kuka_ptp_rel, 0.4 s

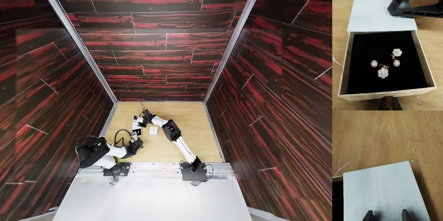R joints 44 146 115 -15 -35 -31, 383 198 49, 1 80 -60, 100 -1 0, 33. L joints -52 87 11 24 -46 -43, 245 192 23, 83 11 -54, 14 -99 1, 10. Camera -110 -93 893, 63 1 -78, 0 -100 -1

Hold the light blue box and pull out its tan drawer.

R: PTP_REL {A1 0.03, A2 0.04, A3 0.20, A4 -0.24, A5 0.07, A6 -0.03}
R: GRIP(31.6)
L: PTP_REL {A1 -3.90, A2 -1.45, A3 -0.40, A4 -4.34, A5 -2.03, A6 -4.60}
L: GRIP(8.2)
